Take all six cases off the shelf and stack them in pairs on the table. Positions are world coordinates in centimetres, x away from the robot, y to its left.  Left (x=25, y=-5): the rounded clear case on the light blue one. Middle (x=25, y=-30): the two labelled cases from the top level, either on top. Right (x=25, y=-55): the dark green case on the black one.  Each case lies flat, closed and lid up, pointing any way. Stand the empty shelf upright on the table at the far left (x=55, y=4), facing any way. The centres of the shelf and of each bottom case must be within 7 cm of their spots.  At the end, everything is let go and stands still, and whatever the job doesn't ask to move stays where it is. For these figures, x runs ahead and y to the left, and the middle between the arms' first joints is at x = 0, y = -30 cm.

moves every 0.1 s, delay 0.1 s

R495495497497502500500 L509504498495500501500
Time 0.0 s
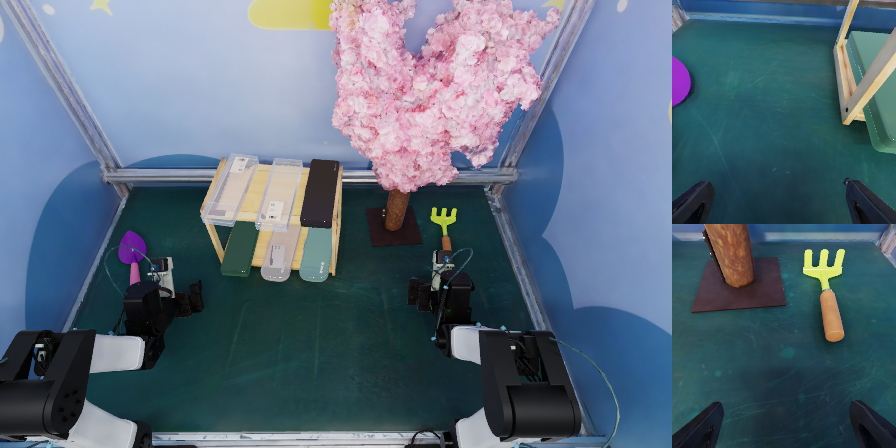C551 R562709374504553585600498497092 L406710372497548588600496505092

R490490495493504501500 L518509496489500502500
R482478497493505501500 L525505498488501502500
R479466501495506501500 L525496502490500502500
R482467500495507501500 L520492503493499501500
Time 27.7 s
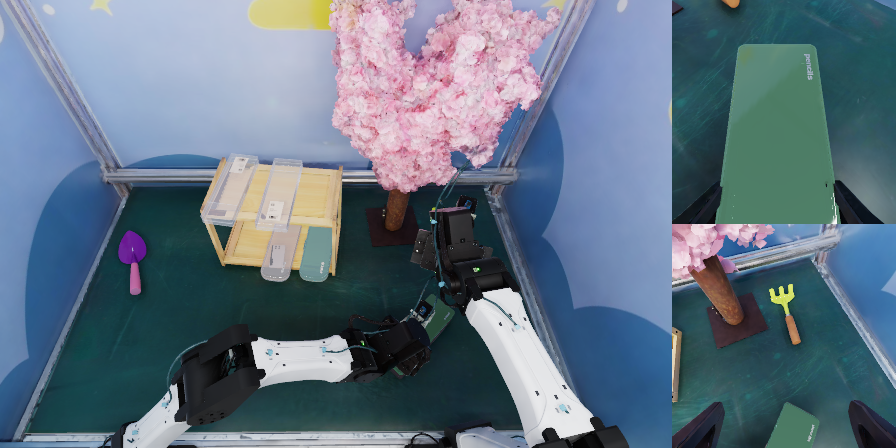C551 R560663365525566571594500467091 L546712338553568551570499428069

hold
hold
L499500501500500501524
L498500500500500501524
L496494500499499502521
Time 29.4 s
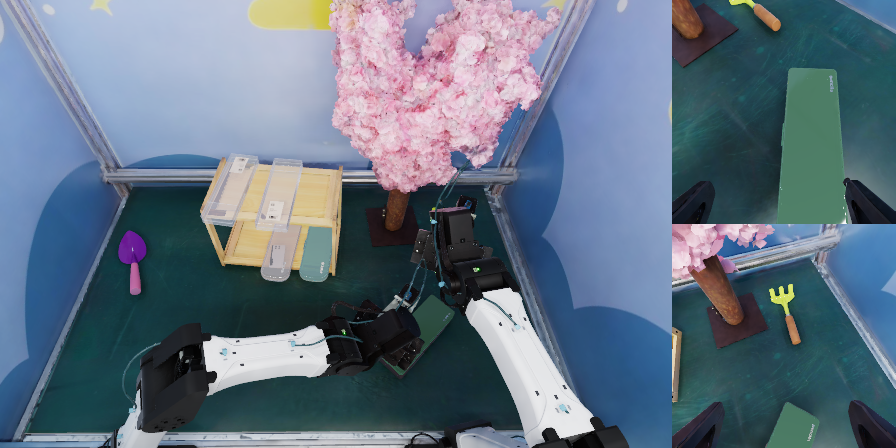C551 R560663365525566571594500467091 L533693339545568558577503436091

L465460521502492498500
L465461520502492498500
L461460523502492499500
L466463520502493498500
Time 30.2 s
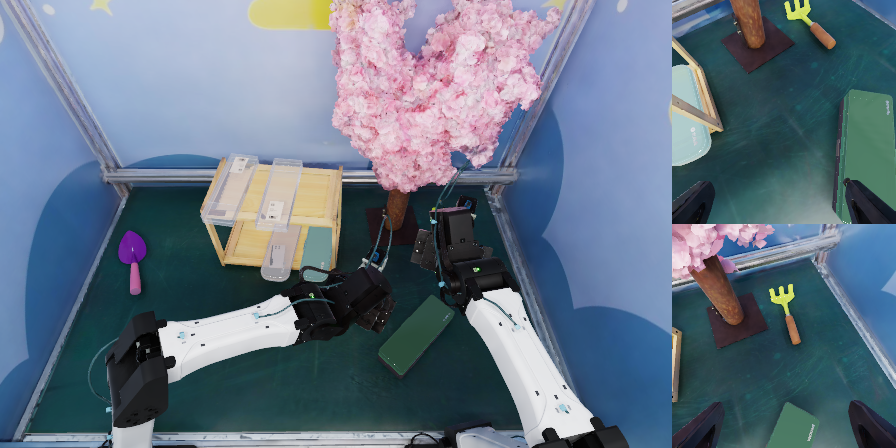C551 R560663365525566571594500467091 L517681352535568564585505448091

L468453521504493497500
L467453521505493497500
L465451524505493497500
L469457519505494497500
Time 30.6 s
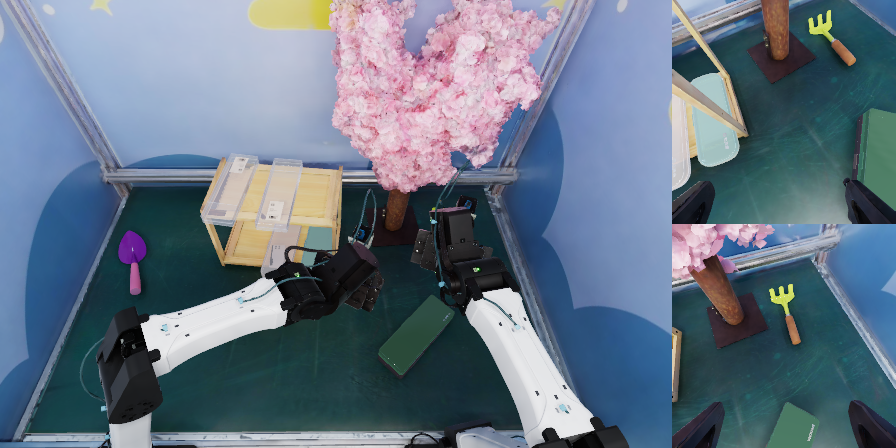C551 R560663365525566571594500467091 L511673359531567567589505454091

R491504502501500501500 L469456518505494497500
R482509505502501501500 L468455519505494497500
R483509505 L472459516505495497500
R478517507501501501500 L468459519505494497500
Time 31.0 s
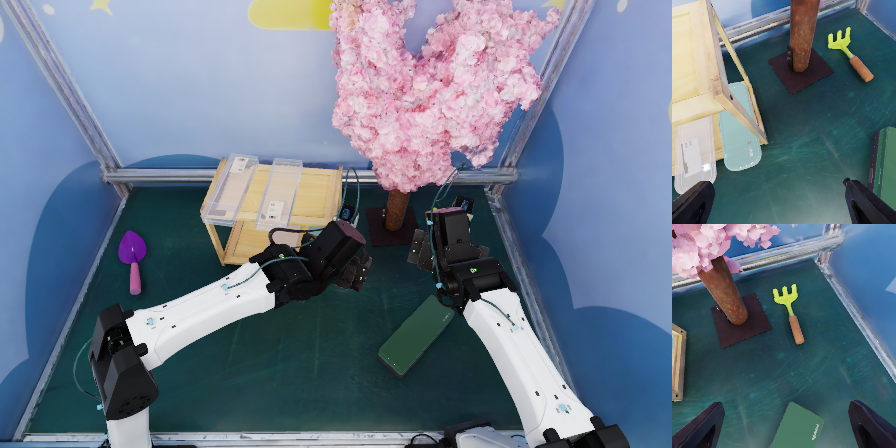C551 R557663365524565572595501468091 L504666366527566570592504460091

R476524508 L466460519504494497500
R468530508498500500500 L462458522504493497500
R466530508 L458458525504492497500
R467529507499501500500 L458464524504492497500
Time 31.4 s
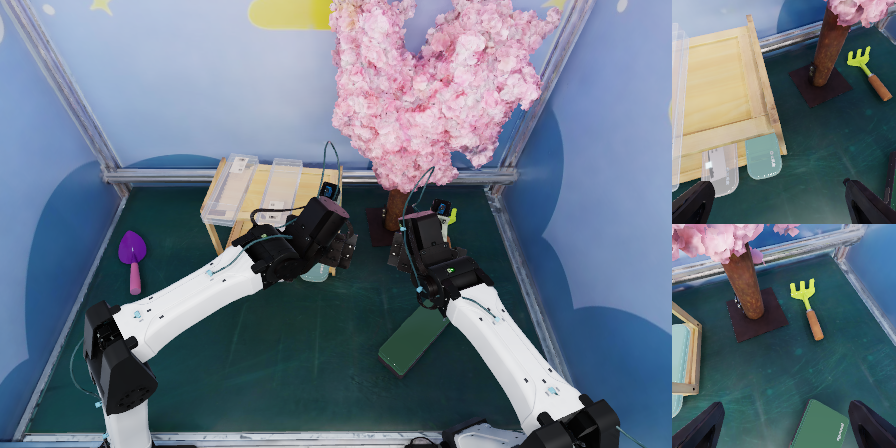C551 R547667367521566573596502471091 L496659374522564574595504468091

R468528507500501500500 L458470522503493497500
R468528506501501500500 L460476521502494497500
R468528506501501499500 L462477521502494497500
R468528505501501499500 L467479518503495496500
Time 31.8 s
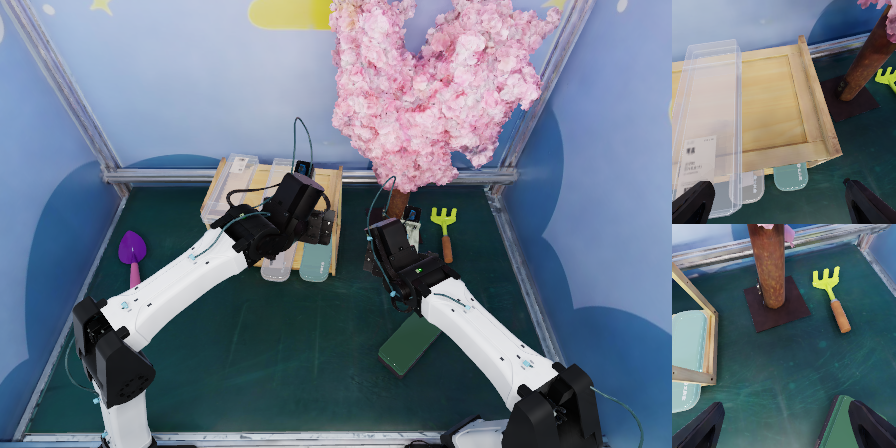C551 R535674368517567573597503475091 L484656383515563576597503478091

R468528505501501499500 L472483515503496496500
R468528505501501499500 L477489511503497497500
R468528505501501499500 L480490510503498497500
R467527505501500499500 L483492507503498497500
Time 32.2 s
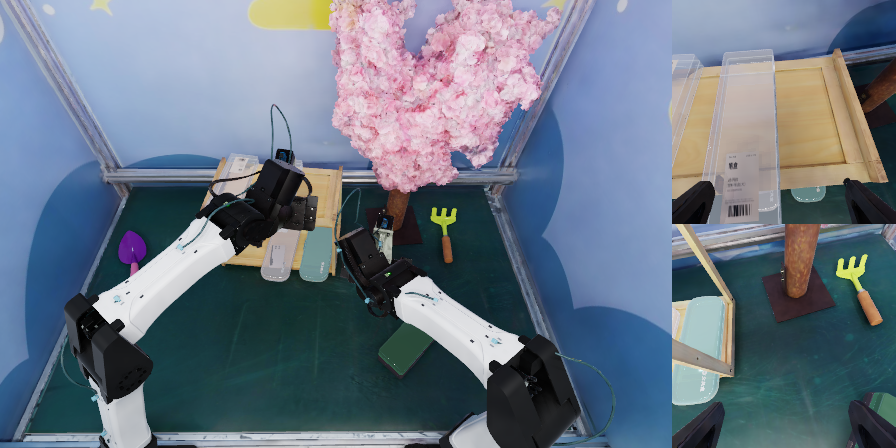C551 R523682369515567573597502478091 L476655389511563577599502484091

R466525505 L485490506503499497500
R465522506503500500500 L487490505503499497500
R464520506503500501500 L487488504503499497500
R465521506503500501500 L488489504503499497500
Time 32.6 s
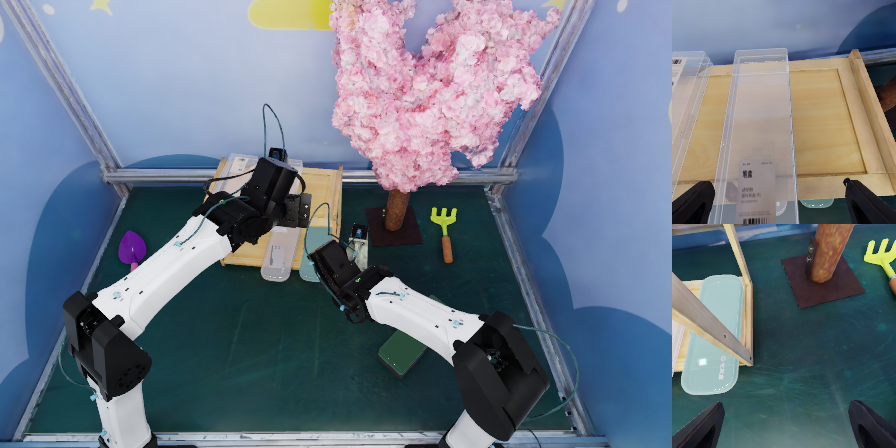C551 R511690369513568572598501481091 L473656392509563577599502487091

R465522505503500500500 L488490504503499498500
R467522504 L488491503503500498500
R470522503503500499500 L488492503502500498500
R475519503 L490491501502500498500
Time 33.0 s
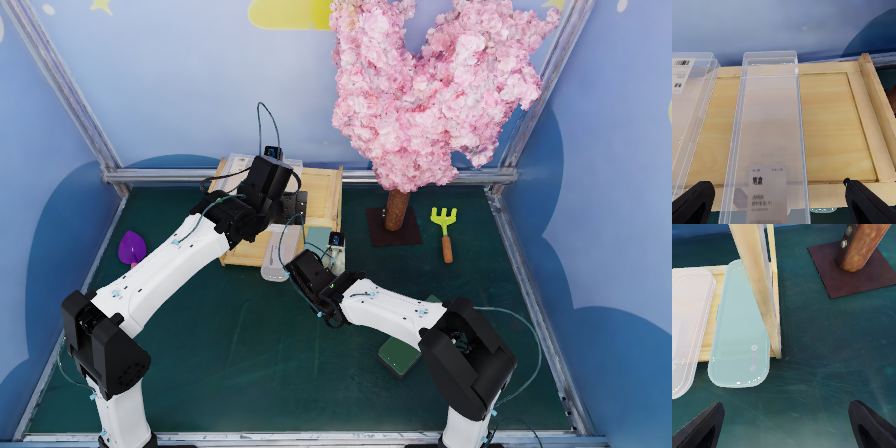C551 R500697370510568573599502485091 L471657393508563577599501488091

R479517503502501499500 L492488500503500498500
R483515503 L494487499503501498500
R485514502502501499500 L495488499503501498500
R489514501 L495488499503501498500
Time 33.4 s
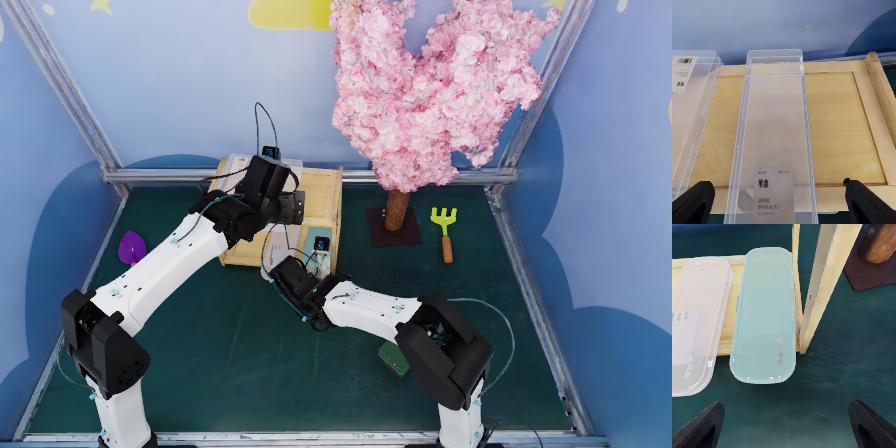C551 R492701370508567573599503486091 L470657394508563577599501489091

R490513501 L495488499503500498500
R492512502502501498500 L495487498503500498500
R492511501 L496486498503500498500
R494511501 L497488498502501498500
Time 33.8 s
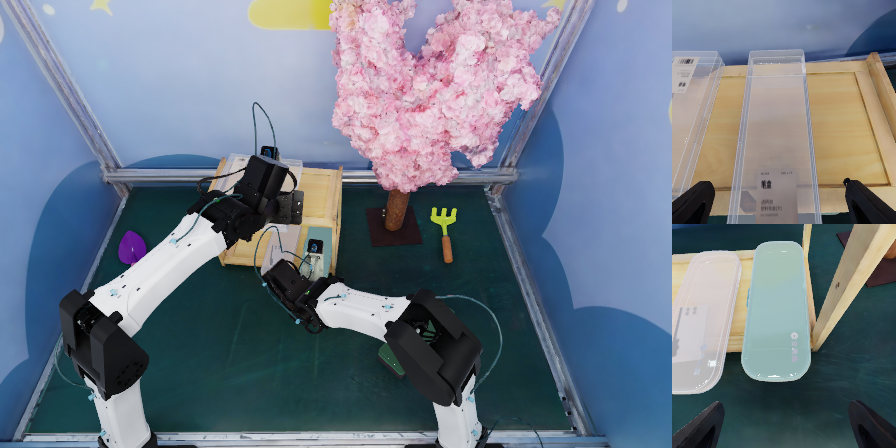C551 R489703370508567574599503487091 L469657394508563578599501489091

R493511501 L499493499
R493512501501501498500
R494512500 L501504500
R497511500 L501504500
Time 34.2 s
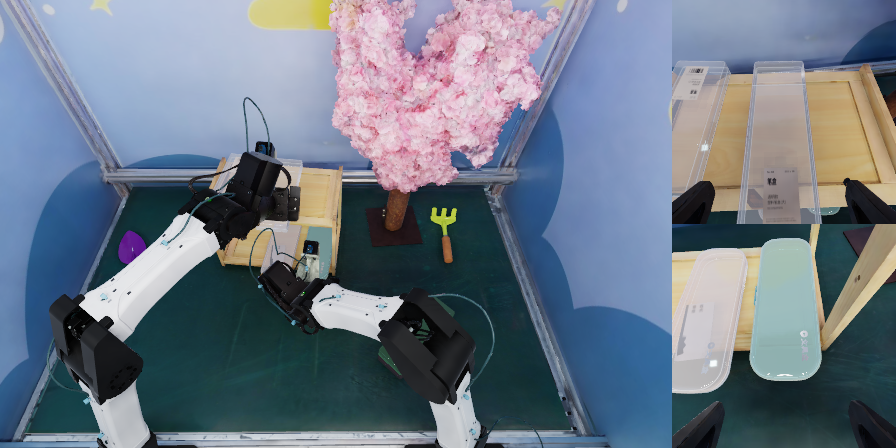C551 R486704370507567574599503488091 L468653393510561579599499488091

R498510500501501497500 L501504500
R500508500501501497500 L501503500
R500508500501501497500 L501503500
R500508500501501497500 L501503500
R500508500501501497500 L501503500
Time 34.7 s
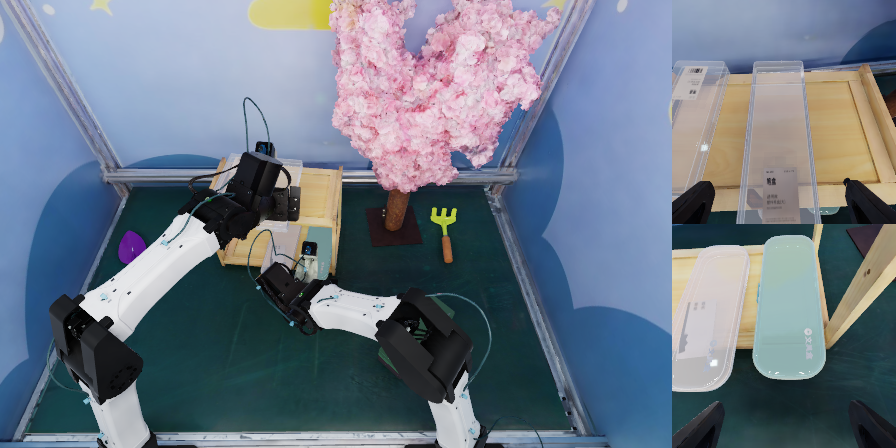C551 R486705370507567574599503488091 L468653393510561579599499488091

R501508500 L501503500
R501504500 L500503500
L500503500
L501503500
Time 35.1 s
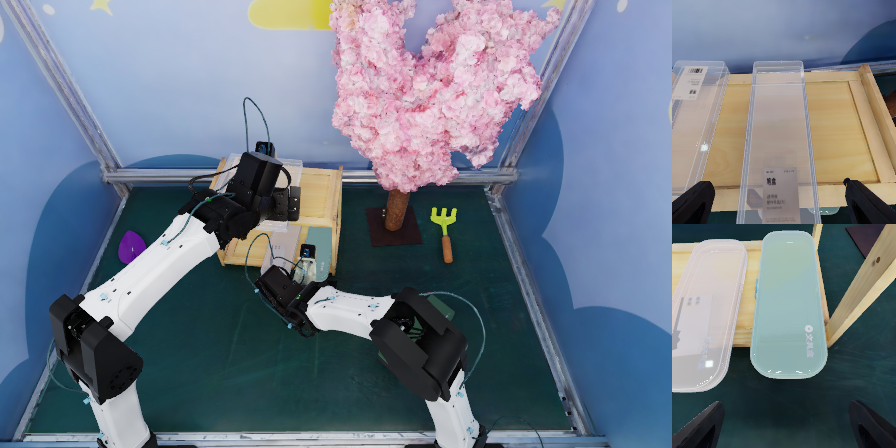C551 R486707370509566575599501487091 L468653393510561579599499488091

L501503500
L500503500
L500503500
R499505508500499500500 L500503500
R499510516500498501500 L500503500
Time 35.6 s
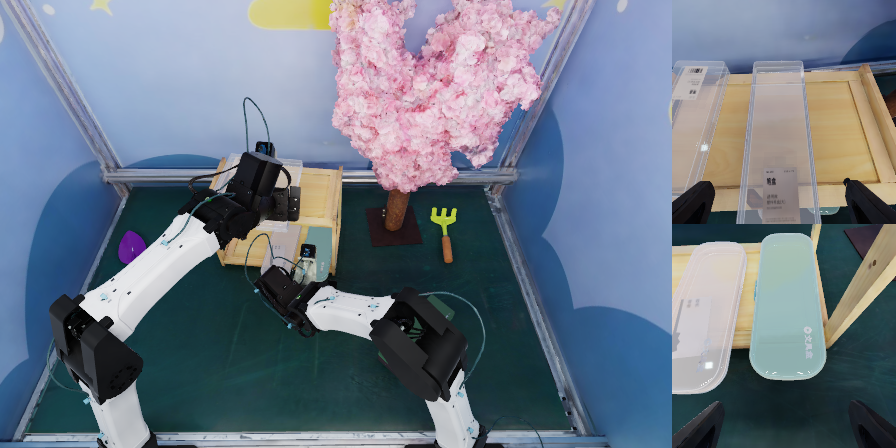C551 R486706370509566575599501487091 L468653393510561579599499488091

R500512521 L500503500
R502512521 L500502500
R503508520499499500500 L500503500
R501506517 L500502501
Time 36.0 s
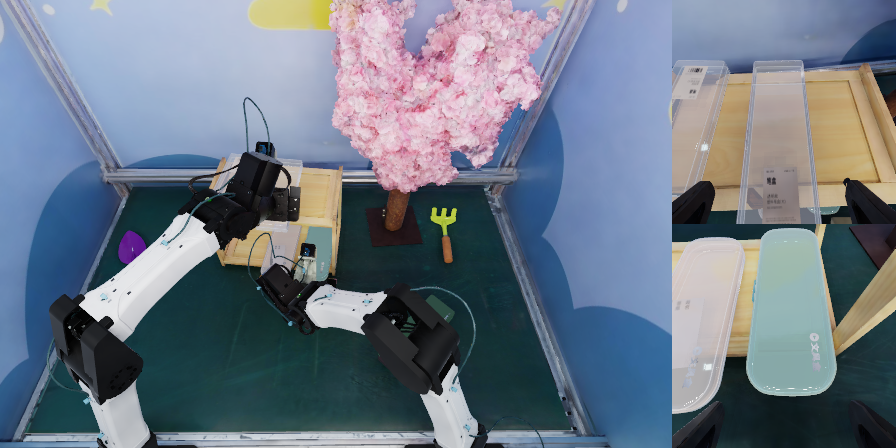C551 R486710375510565575599501487091 L468654393510561579599499488091

R500505514
R501505512
R501504509498498501500
R500503510498498501500
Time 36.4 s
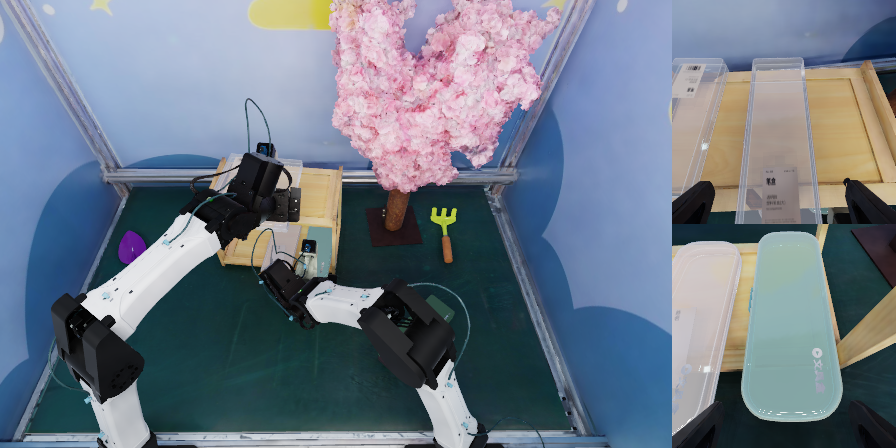C551 R486712378510565576599500486091 L468655393510562578599500488091

R500504510498498501500
R501505511
R503506511
R503505508
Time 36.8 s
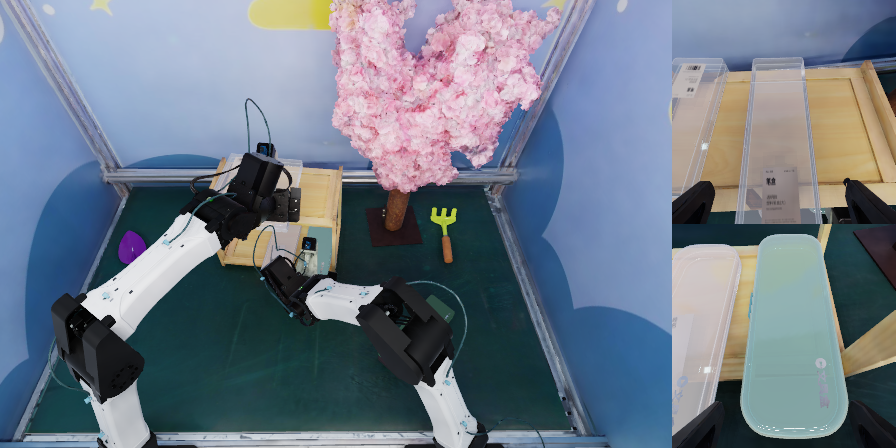C551 R486713380510565576599501486091 L468655393510562578599500488091

R501503506
R500501505
R500502504
R500502504
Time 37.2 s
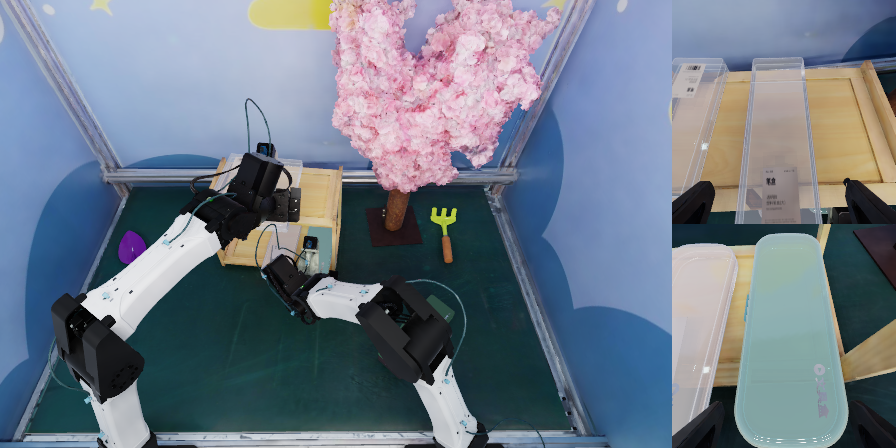C551 R487713381510565576599500486091 L468655393510562578599500488091

R500502503
R500502503
R500501502
hold
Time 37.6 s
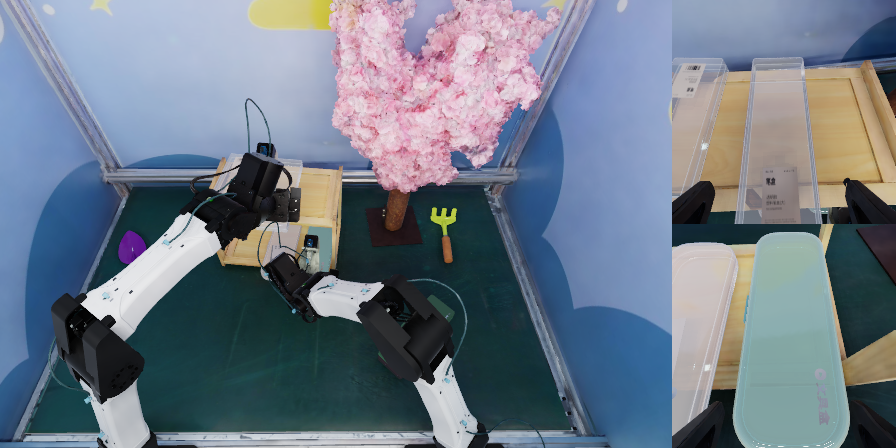C551 R487713382509566575599501488091 L468655393510562578599500488091

hold
hold
hold
R500499500500501500460
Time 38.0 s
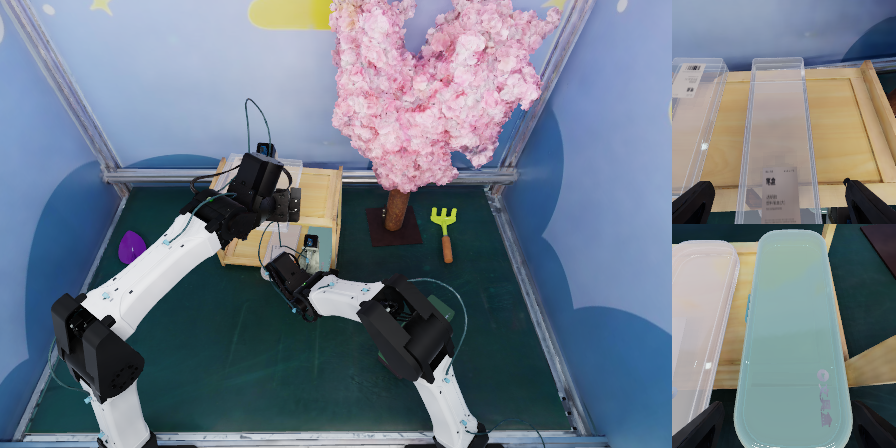C551 R487714382508566575599501488091 L468655393510562578599500488091

R500499500500501500460
R500500500500501500460
R501500499500501500460
R502500499500501499460
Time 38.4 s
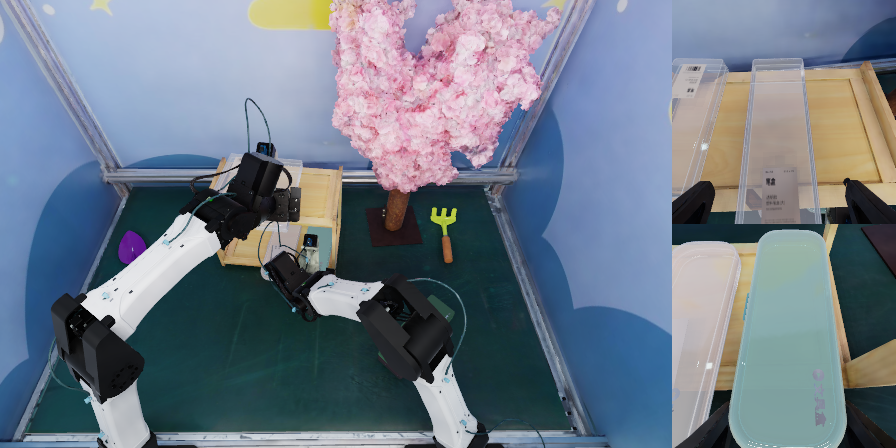C551 R486713382508566575599501488075 L468654393510561578599499488091

R503489490499501498490
R504478480498502497490
R499466466498501497490
R493453454
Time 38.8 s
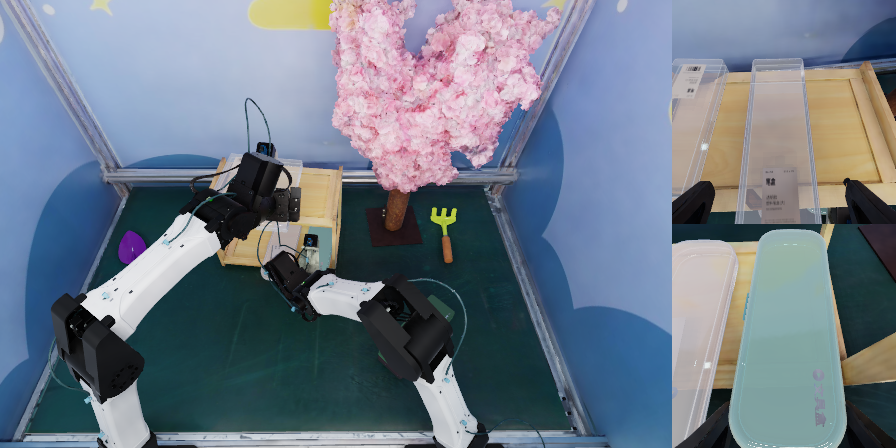C551 R487713381510568573599499487075 L468654393510561578599499488091

R483448452502497500490
R480447457504496501490
R479454467505494502490
R479460473505492502490
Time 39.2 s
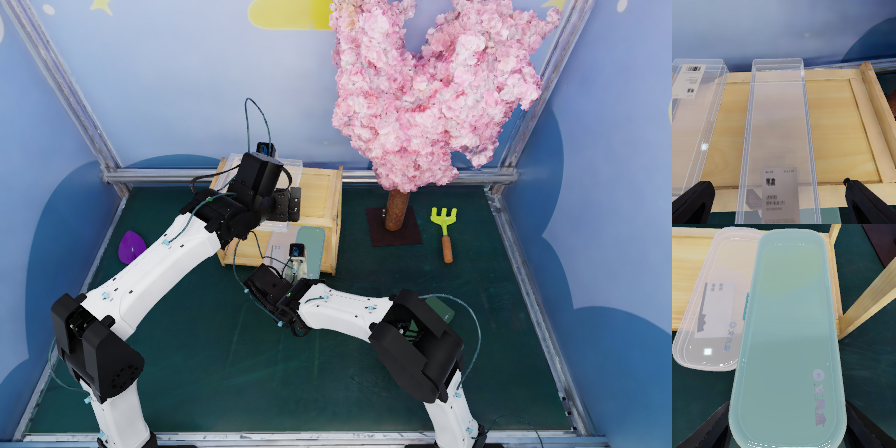C551 R480703366506570571600498494075 L468654393510561578599499488091

R474469478506487503490
R468474481506482504490
R462481482506477505490
R459488481505474505490
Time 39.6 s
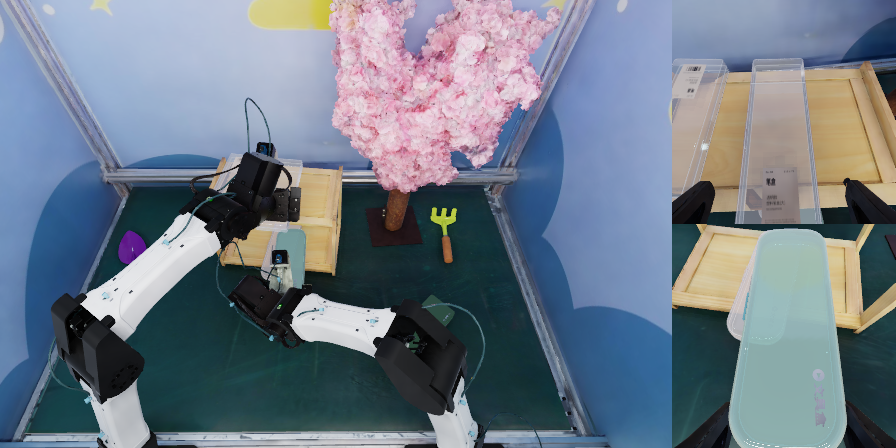C551 R472699359496569573600498507075 L468654393510561578599499488091

R459494476504472505490
R458494473504472505490
R458494471504471506490
R457493471505471507490
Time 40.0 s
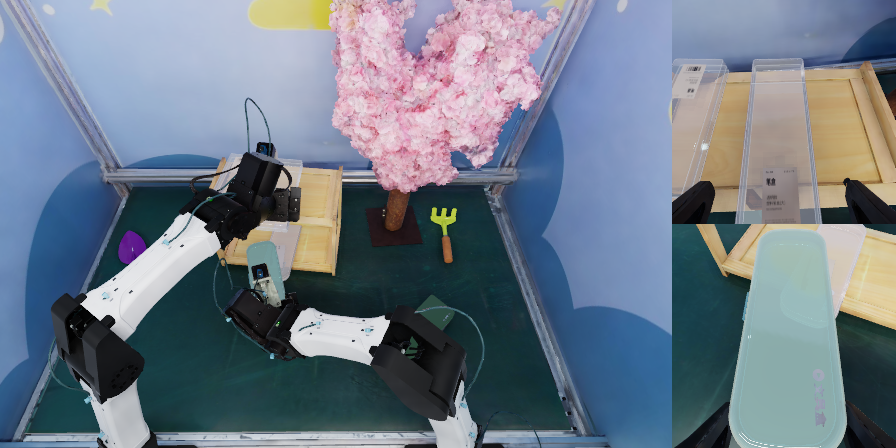C551 R462703352479570569595498531075 L468654393510561578599499488091

R457494472505470507490
R458495472504470507490
R458496472504470507490
R459501470503469506490
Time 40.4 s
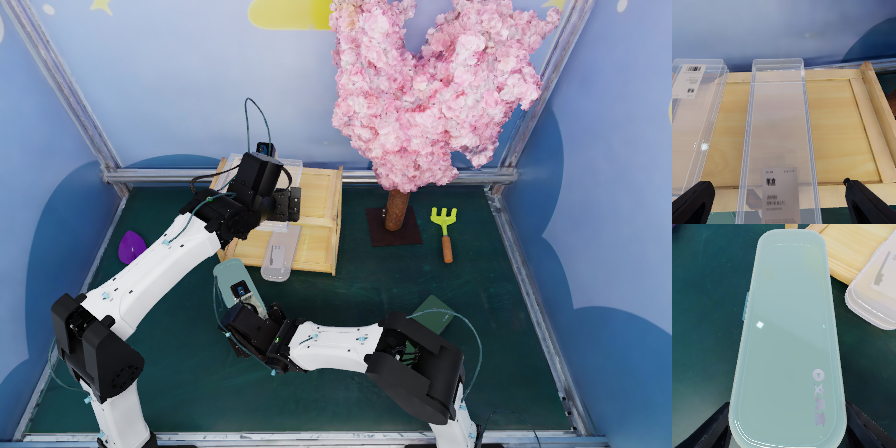C551 R453706344461569561583499555075 L468654393510561578599499488091

R462506470503471505490
R466510470502472504490
R471510473502476504490
R475508477502479504490
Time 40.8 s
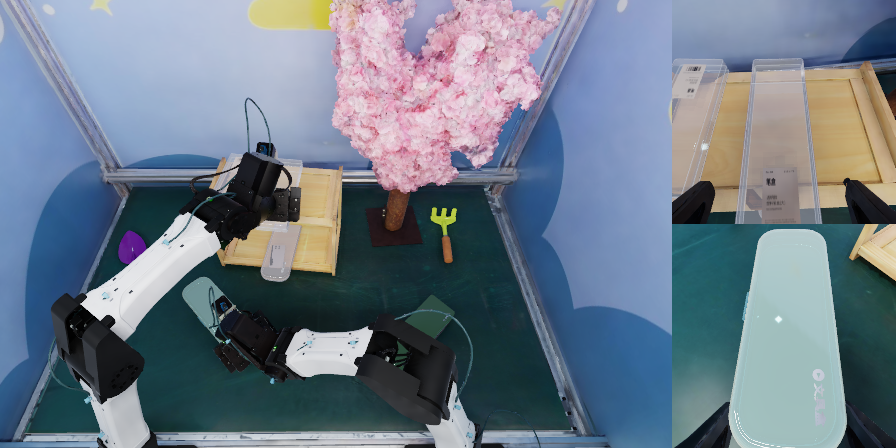C551 R445710337446569549567500574075 L468654393510561578599499488091

R478505481502483505490
R480505483502486505490
R483504485502489505490
R485504487502490505490
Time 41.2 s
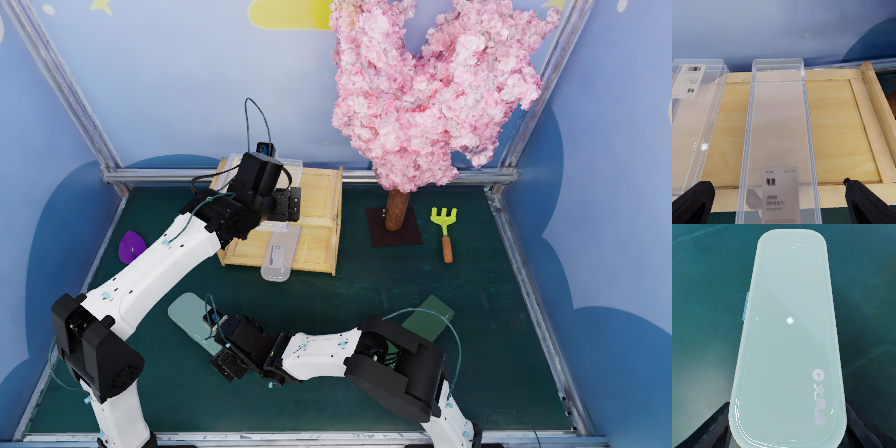C551 R440714334441569541557500582075 L468654393510561578599499488091

R488503488502492505490
R489502490502493505490
R490499491502494505490
R490499492502495505490
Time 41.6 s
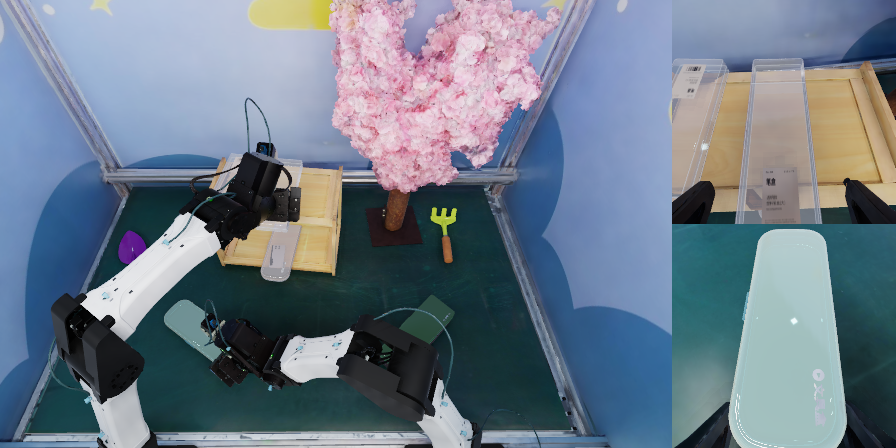C551 R439718332439569539553500585075 L468654393510561578599499488091

R490500492502495505490
R492502492501496504490
R494503491501496503490
R495502491501496503490
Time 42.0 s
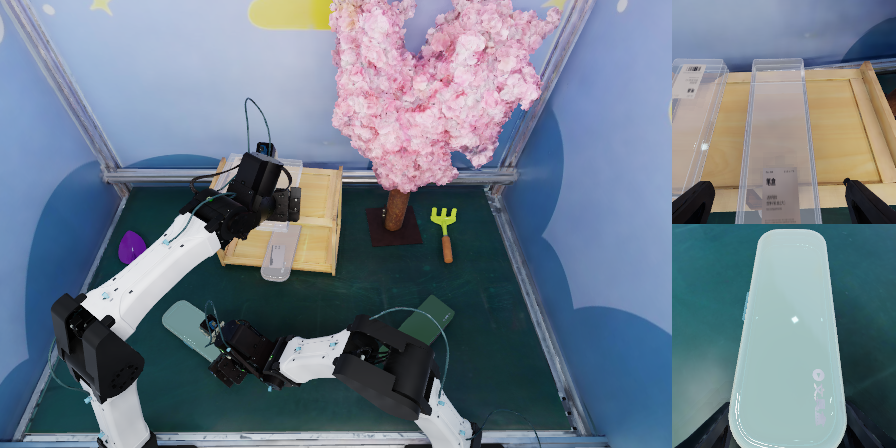C551 R438719333438568539553500585075 L468654393510561578599499488091

R495502490501496503490
R496501490501496502490
R496501490500496502490
R496501491500496502490
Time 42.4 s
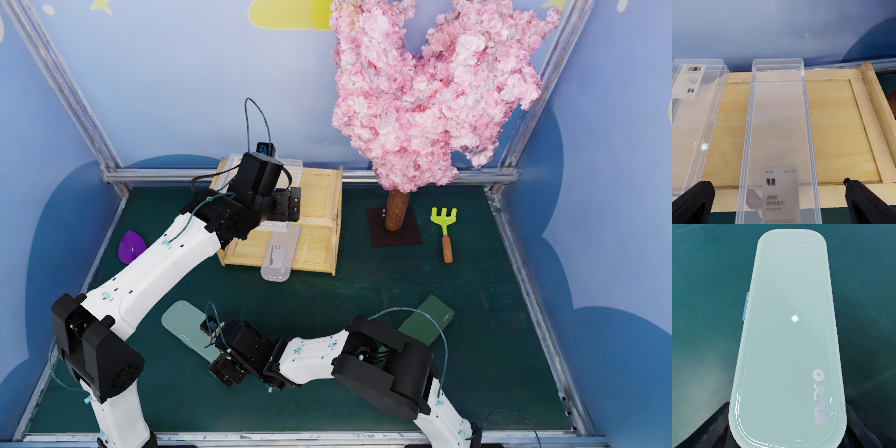C551 R438719333437567539552500585075 L468654393510561578599499488091

R496501491500496502490
R497500492500496502490
R497500494500497501490
R498499497
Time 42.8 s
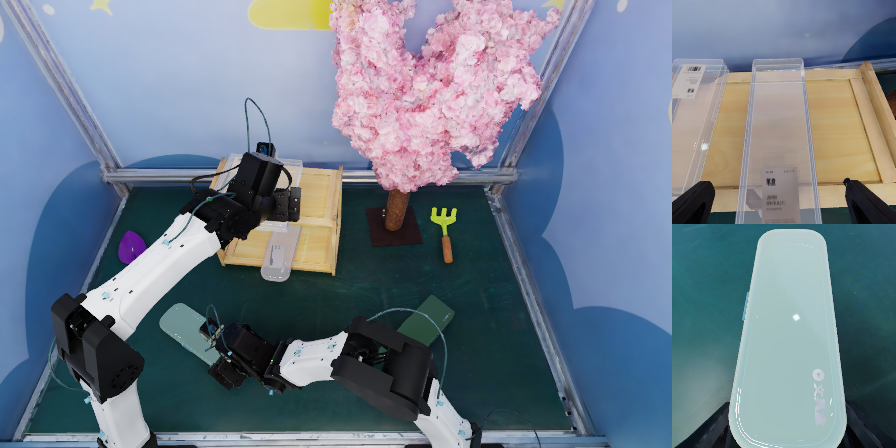C551 R437719331436567537551500586075 L468654393510561578599499488091

R499499499
hold
hold
hold
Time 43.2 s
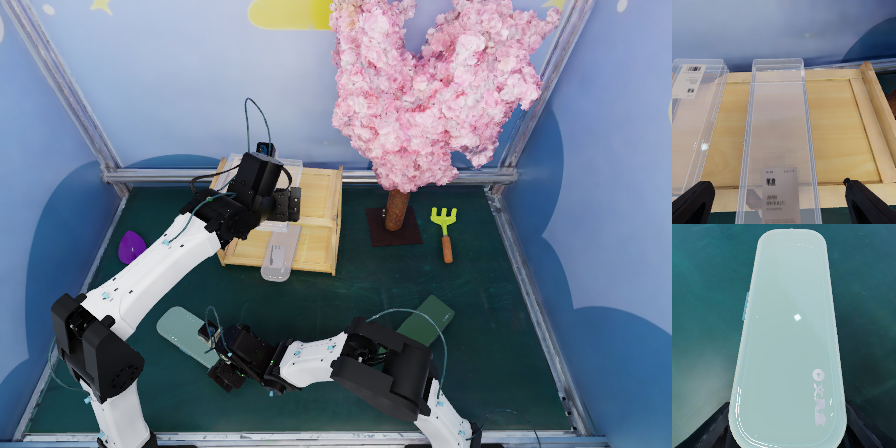C551 R437719330435567536549501587075 L468654393510561578599499488091

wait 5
R500498501500501500517
R500498501500501500517
R503493501500502499516
R506489500499502497500
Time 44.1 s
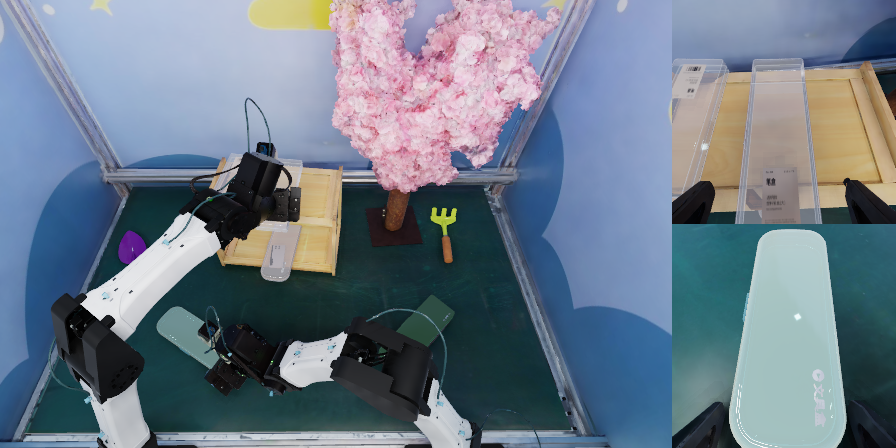C551 R437719330435567536549501587091 L468654393510561578599499488091

R511476500499507497500
R515462501499511497500
R515453507499517500500
R516453513500522501500
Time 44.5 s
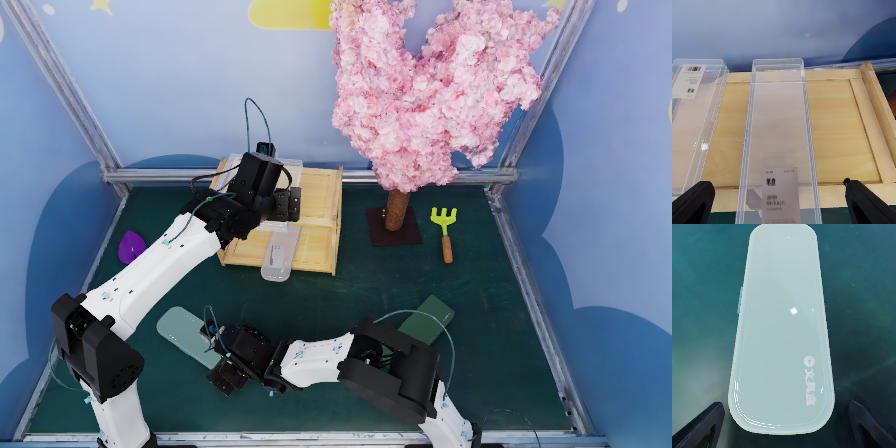C551 R440716330439569538553500585091 L468654393510561578599499488091

R517469524500527501500
R520484531499530499500
R521494536499531498500
R522499539499532498500
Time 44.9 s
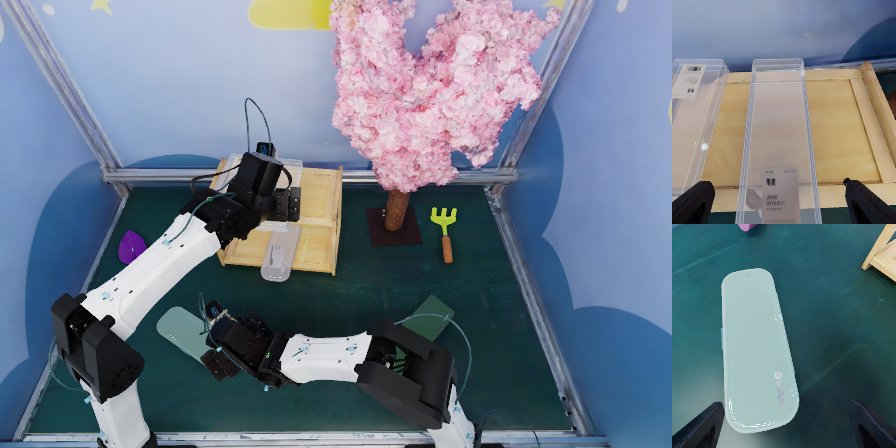C551 R441705335446567552570502571091 L468654393510561578599499488091

R525507540498532497500
R531512541498533495500
R533510542498533495500
R533507540499533496500
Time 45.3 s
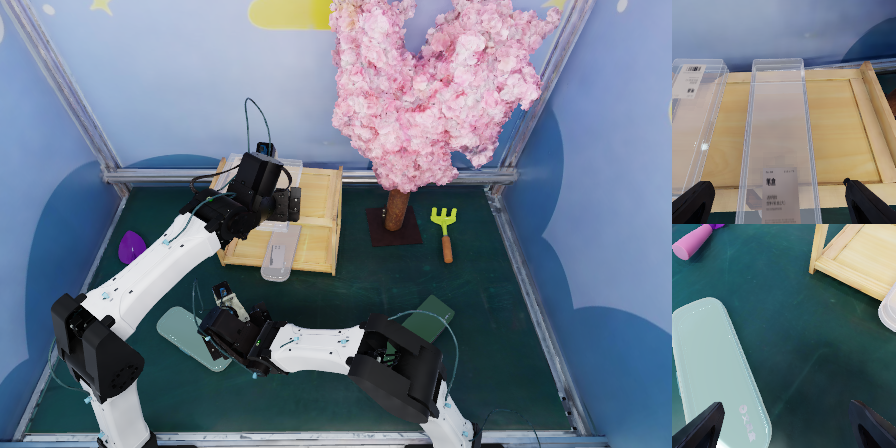C551 R444705346461567564587503550091 L468654393510561578599499488091

R533505539499533496500
R535505538499532496500
R534505534500529495500
R534506531500527495500
